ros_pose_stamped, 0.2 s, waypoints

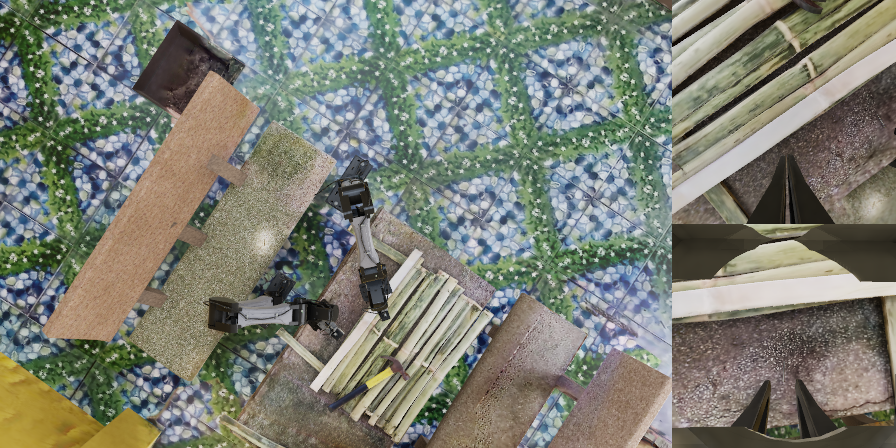R 214 -194 50, 51 -8 -86, -17 -99 -1, 29. L 307 -25 97, 35 -30 -89, -61 -79 2, 3. Camera 73 126 2012, -2 -1 -100, 83 55 -2
right_pose: {position: {x: 0.2138, y: -0.1937, z: 0.0499}, orientation: {x: 0.960, y: -0.083, z: 0.265, w: 0.020}}
right_gripper: {position: 0.0295}
left_pose: {position: {x: 0.3071, y: -0.0246, z: 0.0967}, orientation: {x: 0.921, y: -0.311, z: 0.220, w: 0.087}}
left_gripper: {position: 0.0032}

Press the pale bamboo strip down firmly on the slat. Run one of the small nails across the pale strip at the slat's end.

right_pose: {position: {x: 0.2227, y: -0.1926, z: 0.0439}, orientation: {x: 0.954, y: -0.100, z: 0.283, w: 0.019}}
right_gripper: {position: 0.0281}
left_pose: {position: {x: 0.3194, y: -0.0704, z: 0.1017}, orientation: {x: 0.902, y: -0.343, z: 0.243, w: 0.100}}
left_gripper: {position: 0.0029}
